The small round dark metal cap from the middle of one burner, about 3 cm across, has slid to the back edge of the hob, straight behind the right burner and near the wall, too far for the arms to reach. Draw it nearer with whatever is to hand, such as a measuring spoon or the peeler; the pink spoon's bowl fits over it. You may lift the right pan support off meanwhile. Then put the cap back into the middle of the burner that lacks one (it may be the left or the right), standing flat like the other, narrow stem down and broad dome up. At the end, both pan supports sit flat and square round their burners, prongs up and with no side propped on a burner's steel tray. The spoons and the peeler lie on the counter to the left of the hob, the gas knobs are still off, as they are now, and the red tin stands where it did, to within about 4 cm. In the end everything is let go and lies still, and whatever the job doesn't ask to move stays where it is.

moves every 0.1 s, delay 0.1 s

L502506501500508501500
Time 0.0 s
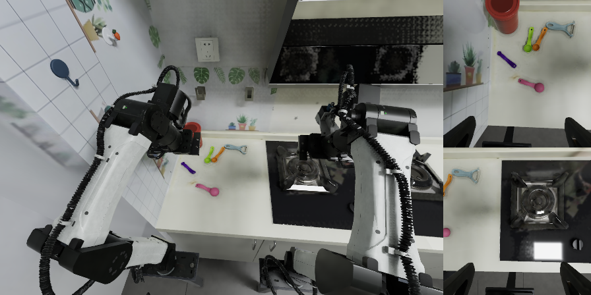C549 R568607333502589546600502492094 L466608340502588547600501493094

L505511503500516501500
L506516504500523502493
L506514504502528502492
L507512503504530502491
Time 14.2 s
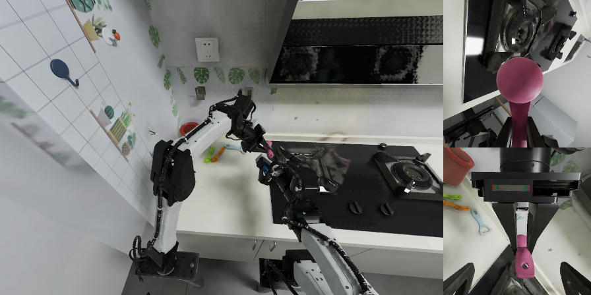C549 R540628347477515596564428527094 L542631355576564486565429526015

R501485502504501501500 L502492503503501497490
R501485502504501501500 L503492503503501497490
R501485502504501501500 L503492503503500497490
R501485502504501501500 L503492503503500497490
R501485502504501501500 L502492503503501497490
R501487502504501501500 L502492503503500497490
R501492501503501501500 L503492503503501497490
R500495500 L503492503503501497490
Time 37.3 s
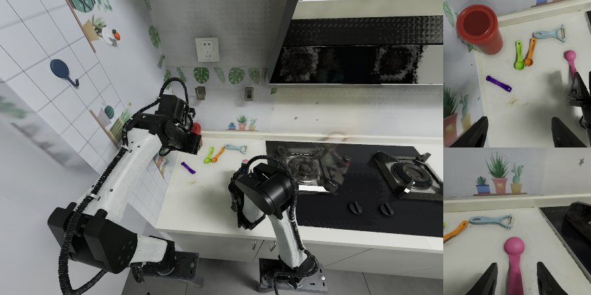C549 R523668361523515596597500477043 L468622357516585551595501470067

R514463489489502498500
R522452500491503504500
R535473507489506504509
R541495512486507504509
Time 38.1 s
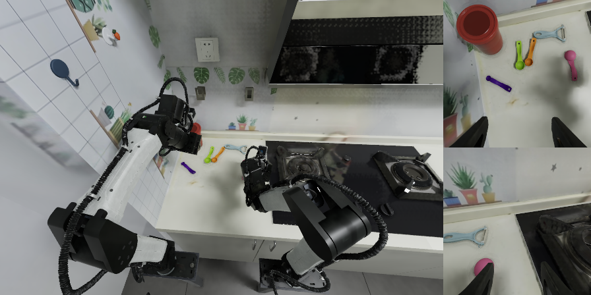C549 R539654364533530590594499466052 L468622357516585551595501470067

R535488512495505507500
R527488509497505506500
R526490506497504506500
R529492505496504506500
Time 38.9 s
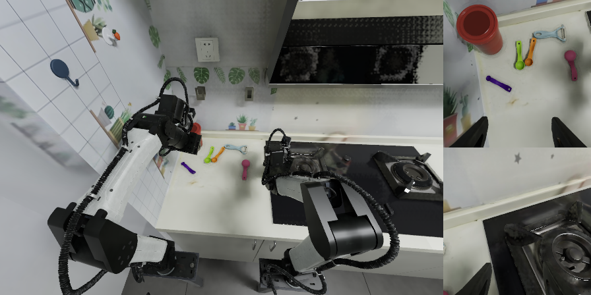C549 R562654370543543579588501452056 L468622357516585551595501470067

R535497503495503503500
R529496502496503502500
R528499501496502502500
R530503500495502502500
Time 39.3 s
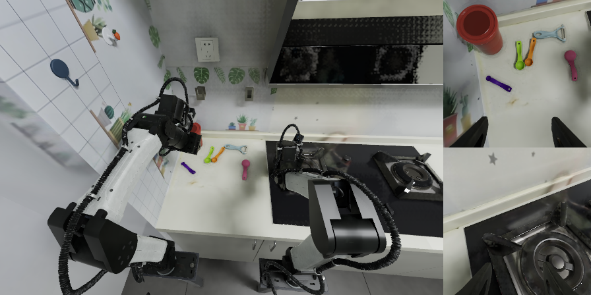C549 R573654370546547575584503446056 L468622357516585551595501470067

R536505501494503502500
R530503500495502502500
R527503501494501502500
R529504501494502502500
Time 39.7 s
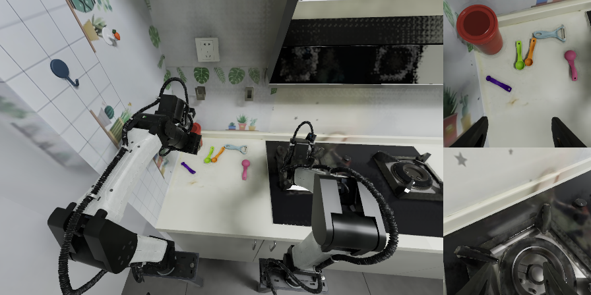C549 R586655370550551570580503441056 L468622357516585551595501470067

R537505502494503503500
R530505499494502502500
R528505499494502502500
R529505500494502503500
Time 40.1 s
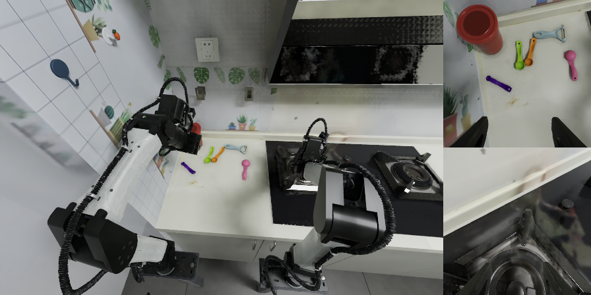C549 R598656370553555564576503435056 L468622357516585551595501470067

R536505501494503503500
R530504499495503502500
R529504498494503503500
R530505499494502503500
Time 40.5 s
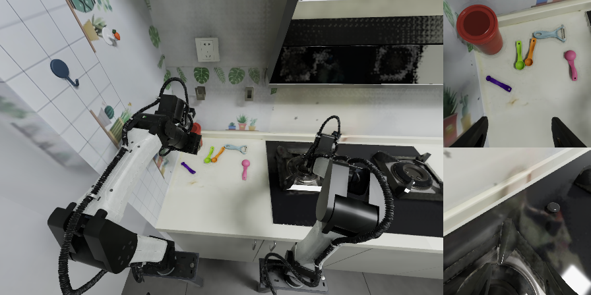C549 R609657370556559559572502430056 L468622357516585551595501470067

R537505501494503503500
R529505498495503503500
R528507500496503502500
R529509504496503502500
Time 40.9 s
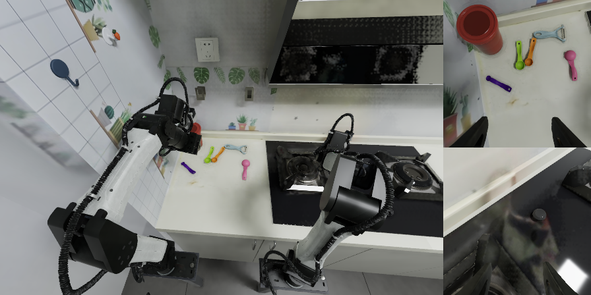C549 R620658370557562554567502426056 L468622357516585551595501470067

R536510507497504501500
R531508504498504501500
R526512502498503501500
R519514505
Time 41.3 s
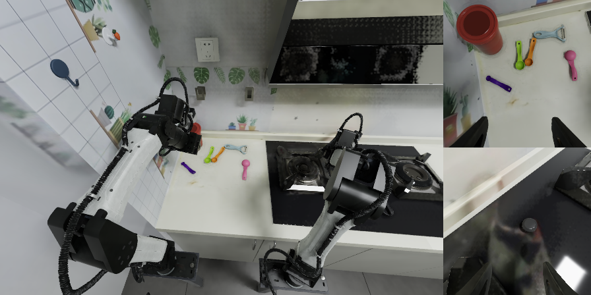C549 R631661372560563549563501422056 L468622357516585551595501470067

R517516507498501501500
R516514505
R514508505
R512504505500500499500
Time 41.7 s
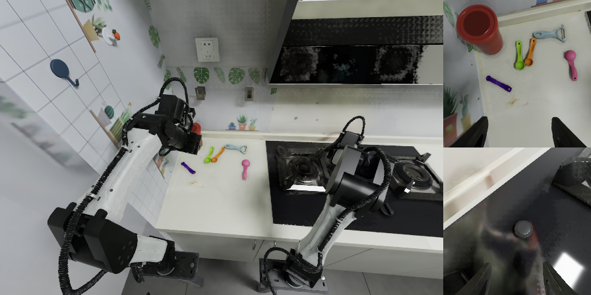C549 R636667373560566546561500421056 L468622357516585551595501470067

R510501506
R509501506
R508501506501500499500
R510501505
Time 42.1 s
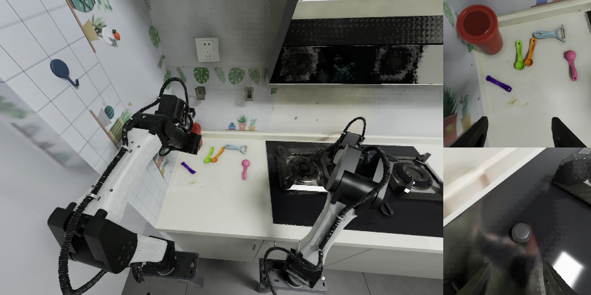C549 R639670374560566545560500420056 L468622357516585551595501470067

R510501505
R509500504
R506498504
R505496505
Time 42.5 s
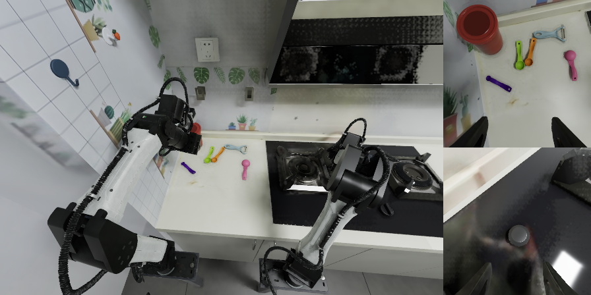C549 R641672374560567544559500419056 L468622357516585551595501470067

R504494505503499498500
R504494505503499498500
R503495505
R503495504
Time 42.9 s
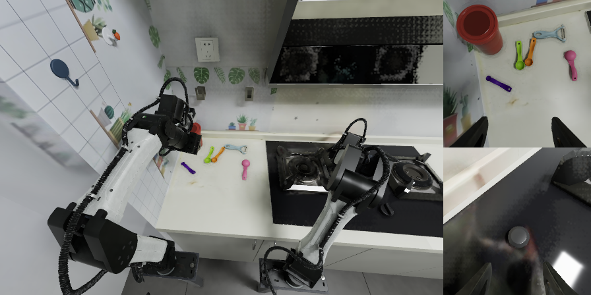C549 R641672374561566544559500419056 L468622357516585551595501470067

R503496504
R503496504
R503496504
R503496504
R503496503
R502497503
R502497502
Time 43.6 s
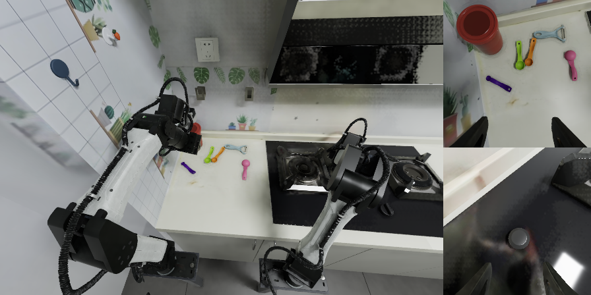C549 R641671374561566545559500419056 L468622357516585551595501470067

R502498502
R501498501
R501498501
R501498501
R501498501
R501499501
R501498501
R501499501
